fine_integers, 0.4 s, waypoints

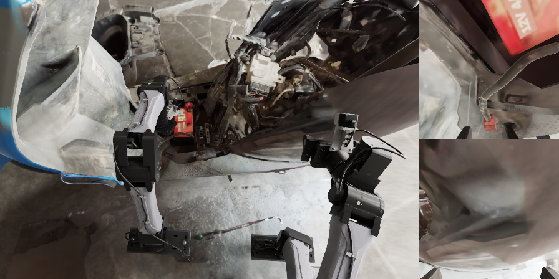R 274 -257 312, 83 -1 -56, -3 -100 -1, 92. L 370 240 70, -12 9 -99, -42 -91 -3, 29. Camera -15 42 930, 40 2 -92, 5 -100 1
27372,-25683,31219,27773,-455,14669,9200,36965,23988,7020,-29978,6574,2171,2894

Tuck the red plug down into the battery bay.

27375,-25678,31239,27769,-453,14680,9200,35703,25498,7720,-29544,7904,3621,2828
